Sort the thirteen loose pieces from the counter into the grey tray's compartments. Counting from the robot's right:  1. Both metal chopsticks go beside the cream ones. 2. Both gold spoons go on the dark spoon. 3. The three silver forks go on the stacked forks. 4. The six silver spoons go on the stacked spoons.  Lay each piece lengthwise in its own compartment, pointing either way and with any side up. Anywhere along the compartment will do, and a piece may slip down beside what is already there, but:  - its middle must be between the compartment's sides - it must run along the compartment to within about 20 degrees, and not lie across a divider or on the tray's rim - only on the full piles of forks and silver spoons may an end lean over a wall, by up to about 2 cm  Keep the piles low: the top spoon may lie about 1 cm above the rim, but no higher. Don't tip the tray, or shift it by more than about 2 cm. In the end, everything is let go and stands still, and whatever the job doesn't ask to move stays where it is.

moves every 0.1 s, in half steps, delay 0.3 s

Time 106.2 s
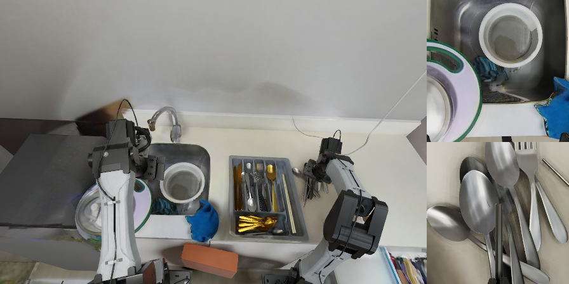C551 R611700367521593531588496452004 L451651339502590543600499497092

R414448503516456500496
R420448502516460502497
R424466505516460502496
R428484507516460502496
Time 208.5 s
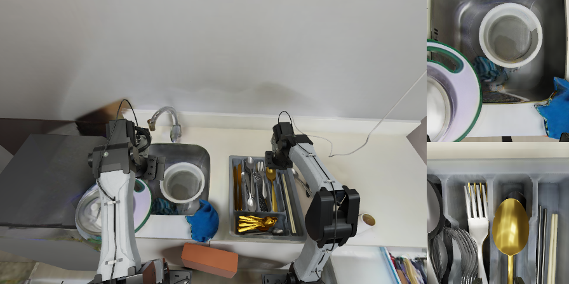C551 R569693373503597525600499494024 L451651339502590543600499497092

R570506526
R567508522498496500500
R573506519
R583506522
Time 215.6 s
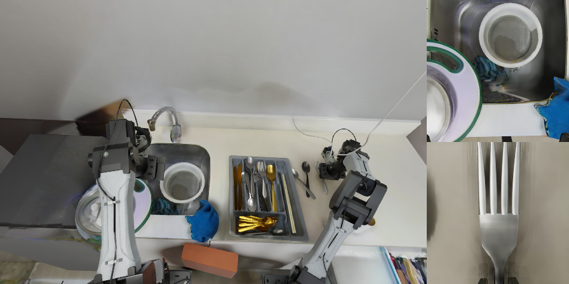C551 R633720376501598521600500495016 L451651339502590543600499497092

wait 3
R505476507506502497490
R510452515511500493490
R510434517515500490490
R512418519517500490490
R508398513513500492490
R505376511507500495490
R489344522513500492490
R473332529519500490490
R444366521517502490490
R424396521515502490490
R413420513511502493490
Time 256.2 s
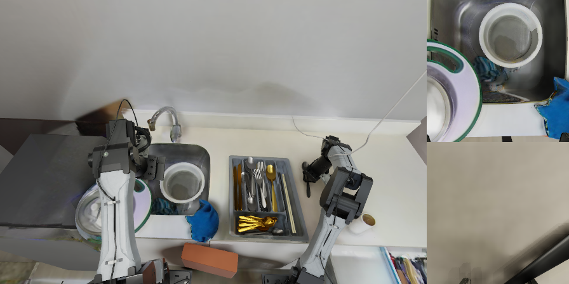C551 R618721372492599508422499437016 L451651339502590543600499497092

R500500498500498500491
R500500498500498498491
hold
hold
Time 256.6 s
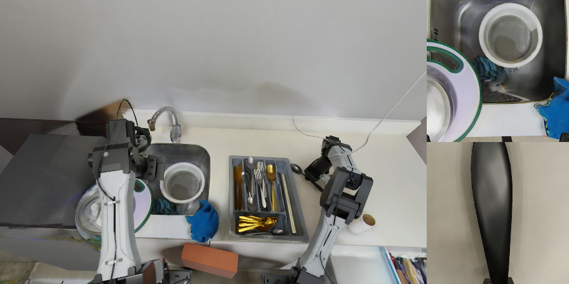C551 R618721371492599508422498437010 L451651339502590543600499497092

hold
hold
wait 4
R502496502
R505472509508500497491
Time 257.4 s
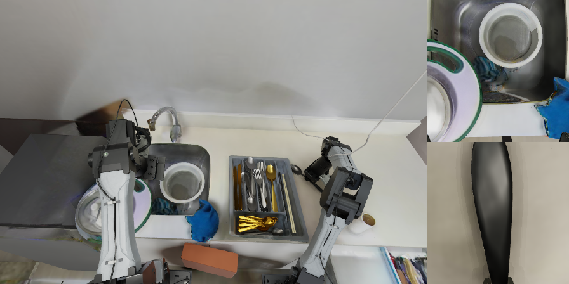C551 R618721371492599507422498437010 L451651339502590543600499497092

R510450519515500494491
R509432521519500492491
R509416523521500491491
R506404517513496494491
R503402508504494498491
R504412514504478498491
R506430519506462497491
R498442518506450497491
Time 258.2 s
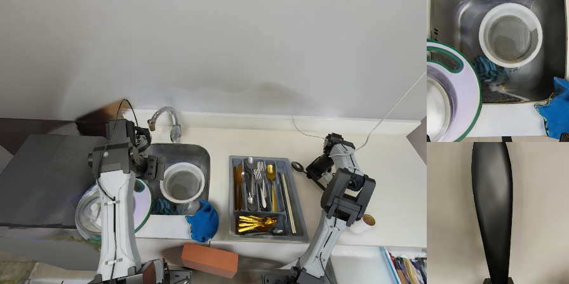C551 R617712370492599507423498436010 L451651339502590543600499497092

R490450515506444497491
R478452517506442497491
R468450518508440497491
R452448520509438495491
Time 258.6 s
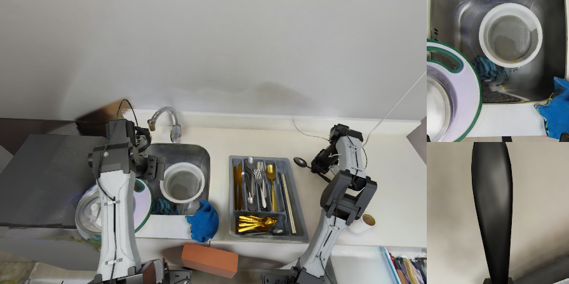C551 R617701371491599505436498423010 L451651339502590543600499497092

R442448519511438495491
R437464510510438497491
R434476504506440497491
R433476498506440497491
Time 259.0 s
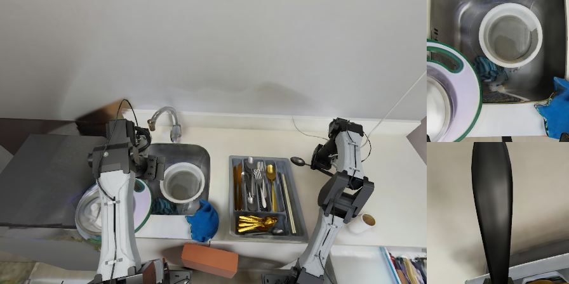C551 R612695372490599504457499410010 L451651339502590543600499497092

R433474496508440497491
R435468494510440497491
R437466494510442497491
R439468495512442497491
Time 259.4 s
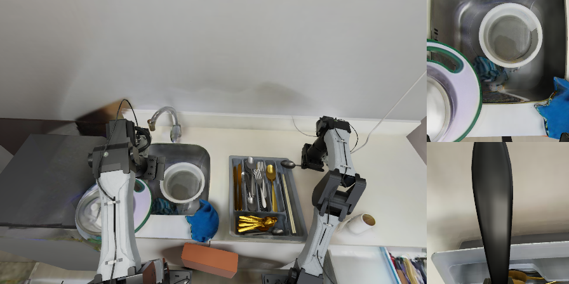C551 R600696372489599498489497401010 L451651339502590543600499497092

R439472495512442497491
R438472491512440497491
R440472491512440497491
R440472489512440497491
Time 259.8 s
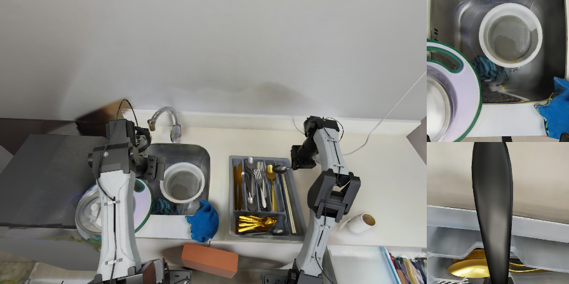C551 R591695371489599495514497401010 L451651339502590543600499497092

R442472489512442497491
R444474485510442497491
R444474485510442497491
R446474484512442497491
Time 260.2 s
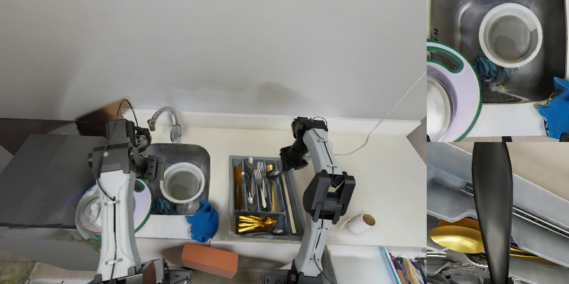C551 R579695368489599493546498411010 L451651339502590543600499497092

R445474483512440497491
R445474481512440497491
R445474479512440497491
R447476478512442497491
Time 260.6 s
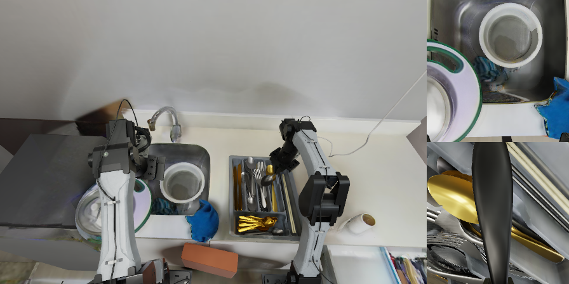C551 R570695365491599490566499425010 L451651339502590543600499497092

R449476476512442497491
R451476476512442499491
R450476474510442499491
R450478472510442499491
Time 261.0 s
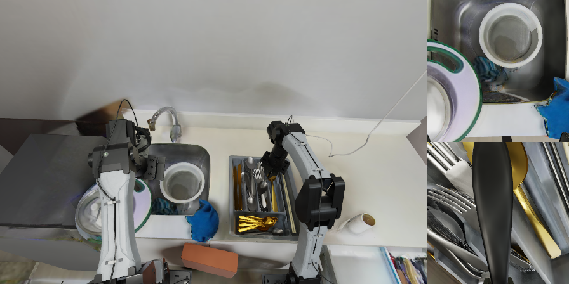C551 R559695360494599489587499451010 L451651339502590543600499497092

R450480472510442499491
R448488470512444499491
R448498470512446499491
R464514484508462499491
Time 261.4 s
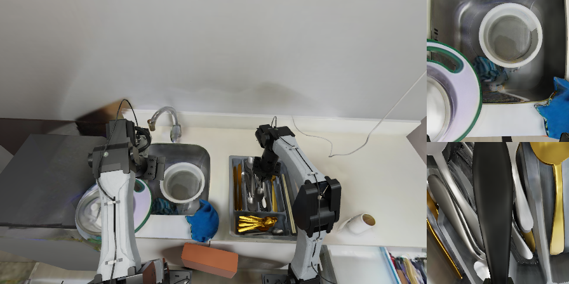C551 R550694354498599488597500477010 L451651339502590543600499497092

R482524500506478499491
R495528511506490499491
R497518508504494500491
R497520506500496498491
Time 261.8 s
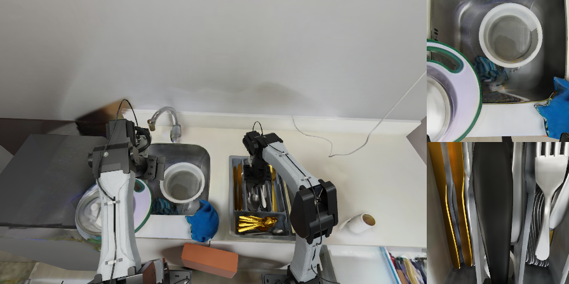C551 R543698351499599490600500498010 L451651339502590543600499497092

R497522508
R497528508
R497528506
R497524506
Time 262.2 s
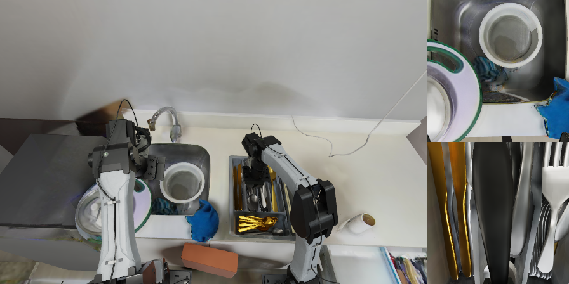C551 R542701352499600491600501500010 L451651339502590543600499497092

R497524508
R497522506
R499520504
R499516504
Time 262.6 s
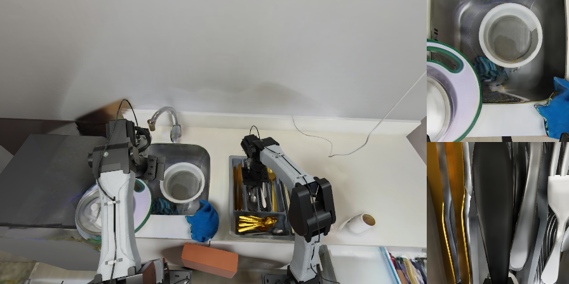C551 R542704352499600491600501500010 L451651339502590543600499497092

R499512504
R499510504
R499508504
R499508504
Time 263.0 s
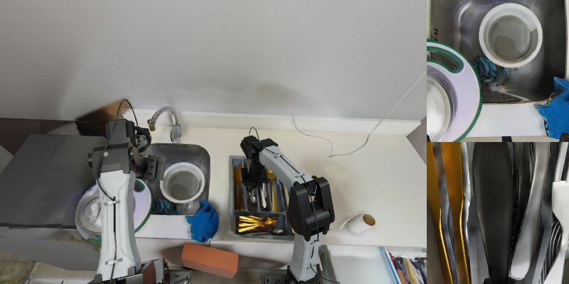C551 R542706353499600490600501500010 L451651339502590543600499497092

R499508504
R499508504
R499508504
R499508504
R498506502
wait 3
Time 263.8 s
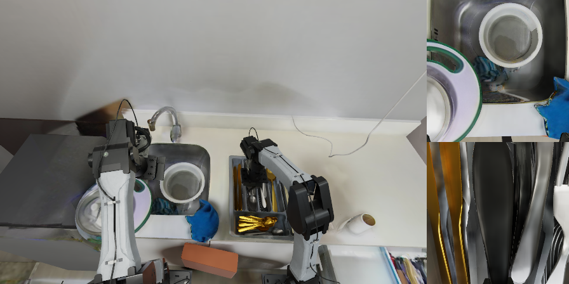C551 R542707353500600490600500500010 L451651339502590543600499497092

hold
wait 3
R500500500500500500514
R500500500500500500508
hold
